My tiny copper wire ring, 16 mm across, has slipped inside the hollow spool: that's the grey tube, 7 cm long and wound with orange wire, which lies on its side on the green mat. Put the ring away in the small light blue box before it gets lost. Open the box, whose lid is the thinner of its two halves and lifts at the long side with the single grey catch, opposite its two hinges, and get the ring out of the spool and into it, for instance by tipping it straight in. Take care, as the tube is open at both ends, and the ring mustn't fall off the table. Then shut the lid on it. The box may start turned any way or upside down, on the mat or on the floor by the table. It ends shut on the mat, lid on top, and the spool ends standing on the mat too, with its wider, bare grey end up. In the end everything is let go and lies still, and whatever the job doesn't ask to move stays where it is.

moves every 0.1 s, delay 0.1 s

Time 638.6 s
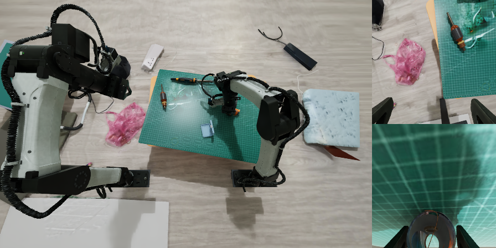C571 R564673325532594490525502597054 L434608316509593535596501473094

R500498500500500501490
R500498500500500501490
R500498500500500501490
R500498500500500501490
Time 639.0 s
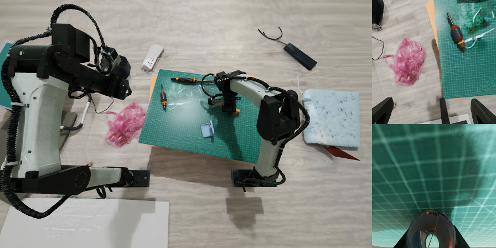C571 R564673325532594490525502597038 L434608316509593535596501473094

R499498500500500501490
R499498500500500500490
R499498500500500500495
R499498500500500500495
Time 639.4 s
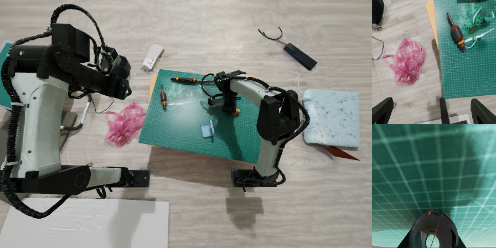C571 R564673325532594490525502597036 L434608316509593535596501473094

R497487498500499500495
R495476496500499500505
R487469495500497500500
R479464496500495501500
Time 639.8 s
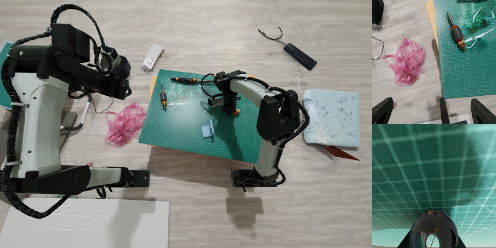C571 R563672325533594490524502597036 L434608316509593535596501473094

R467468495501492501500
R460475493500490500500
R467482491499492500500
R466487490498492499500
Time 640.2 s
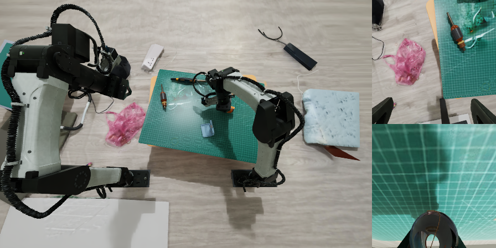C571 R552666325532595496514500599036 L434608316509593535596501473094

R466493490497492499500
R471495491497494498500
R467495490497493499500
R464494489497492499500
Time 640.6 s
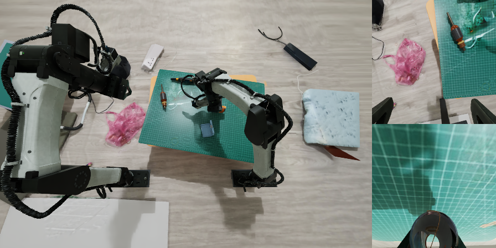C571 R540665324532595500502500600036 L434608316509593535596501473094

R470494491497493499500
R469495489497493498500
R468495486497492498500
R464495482497492498500
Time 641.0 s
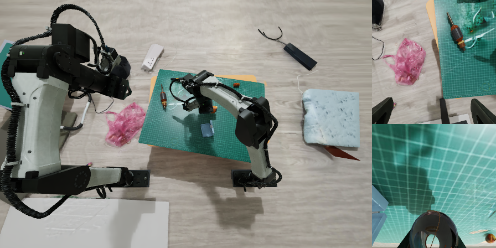C571 R528665323532595503492499600036 L434608316509593535596501473094

R462494478498492498500
R471494479497494498500
R476494474497497498500
R480494468497499498500
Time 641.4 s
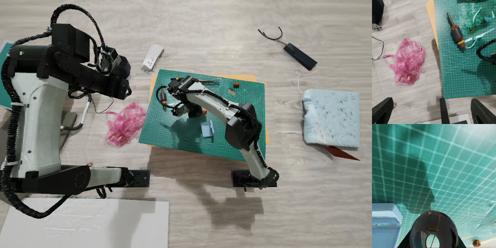C571 R515665317531595507482499598036 L434608316509593535596501473094

R487495473497500497500
R491495472498501498500
R495495471498501498500
R502496471498502498500
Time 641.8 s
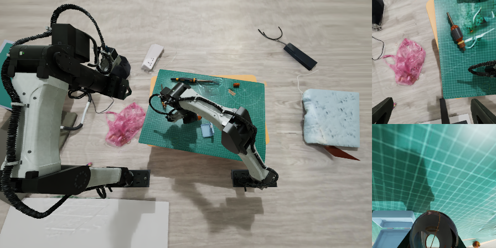C571 R511665311533594507480500598036 L434608316509593535596501473094

R504493471
R504486476501502503500
R501479483503503506500
R499477487504503507500
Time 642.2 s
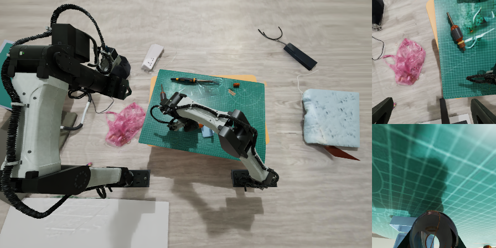C571 R514669301539592502480506598036 L434608316509593535596501473094

R496480492504502507500
R497484492503502506500
R498486492503502505500
R499485491503502505500
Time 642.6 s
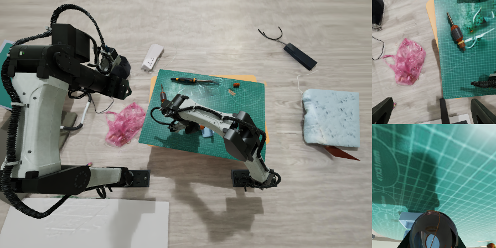C571 R515667299538593503480505598036 L434608316509593535596501473094

R499484490503501505500
R498483490503501505500
R497483492503501505500
R496484495503502505500
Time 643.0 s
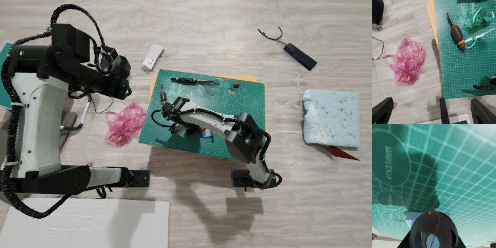C571 R516667296538592503480505598036 L434608316509593535596501473094

R496485497502502505500
R497485498502502505500
R497485498502501505500
R497485498502501505500
R497485498502501505500
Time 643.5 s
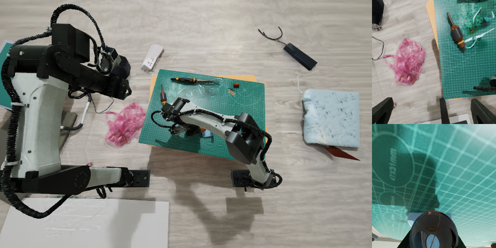C571 R516668296538593503481504598036 L434608316509593535596501473094

R497484499502501505500
R497484499502501505500
R497483498502501505500
R497483499502501505500
R497483499502501505500
R497484499502501505500
R497484499502501505500
R497484499502501505500
R498484499502501504500
R498484498502501504500
R498485499502501504500
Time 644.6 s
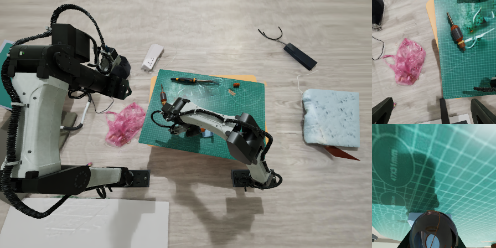C571 R515666296536593504481503598036 L434608316509593535596501473094

R499489498501501503500
R499491498
R499491498
R499491498
R499491498
R499491498
R499491498
R500491498
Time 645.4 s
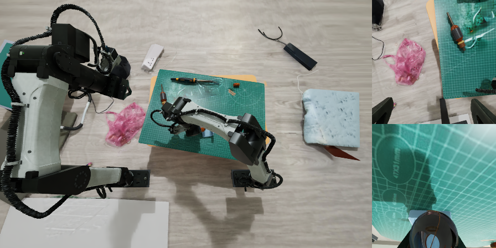C571 R515665296535594504481503598036 L434608316509593535596501473094

R500494499
R501497498
R501500498
R502501498
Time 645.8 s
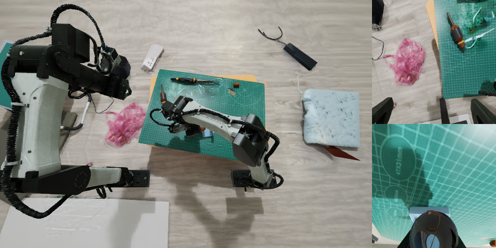C571 R515664296533594505481501598036 L434608316509593535596501473094

R502500498
R497502499499500504500
R491502500499500508500
R491501501498500513500
R491500503498500516500
R492499503498499517500
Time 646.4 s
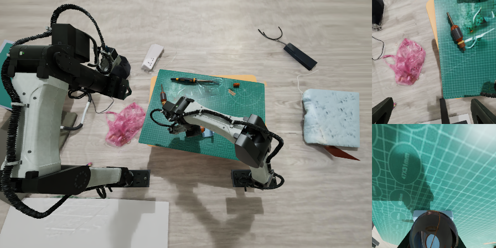C571 R514664294526597502482502598036 L434608316509593535596501473094

R493499507498498518500
R492500508498498519500
R491500507498497519500
R490498507499497519500
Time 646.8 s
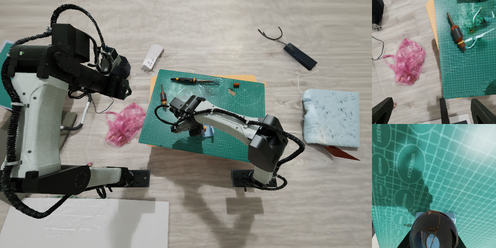C571 R515663294511599499484503599036 L434608316509593535596501473094

R489497507499497520500
R489497508499497520500
R489497508499497520500
R491497508500497521500
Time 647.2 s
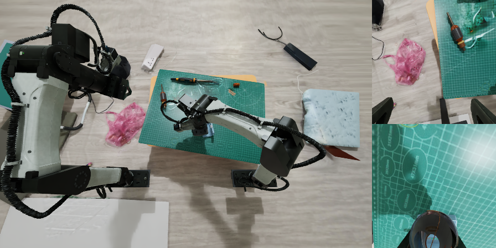C571 R516663294498600497484503599036 L434608316509593535596501473094

R492496507500496521500
R493495508500496521500
R491494509500496522500
R492496508501496521500
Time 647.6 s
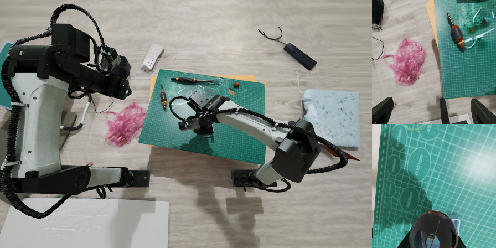C571 R518662293482598493485504599036 L434608316509593535596501473094

R493496507501496520500
R492496507501496518500
R489495509502496514500
R487496509503496511500
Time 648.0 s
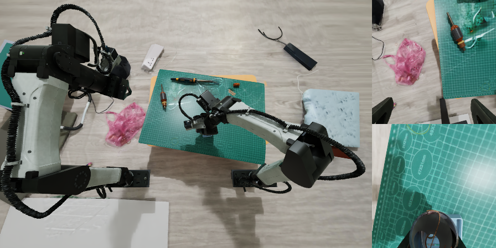C571 R520662293472595491485505599036 L434608316509593535596501473094

R488496508503496509500
R489497507503497507500
R491497507503497507500
R491497508503497506500
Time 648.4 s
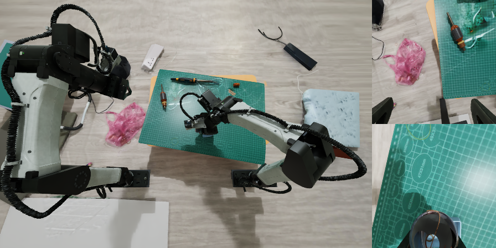C571 R519662293468594490484505599036 L434608316509593535596501473094

R491497508503497506500
R491497508503497506500
R491497508503498506500
R491497508503498506500
R491497508503498506500
R492497508503498506500
R492497508503498506500
R493498507503498505500
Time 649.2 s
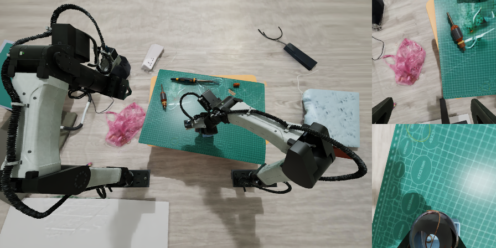C571 R518662293467594491483504598036 L434608316509593535596501473094

R494498506502498504500
R495498505502498504500
R495498505502498504500
R495498505502498504500
R495498505502498503500
R495498505502498503500
R495498506502498503500
R495498506502498503500
R495498505502498503500
R495498506502499503500
R495498506502499503500
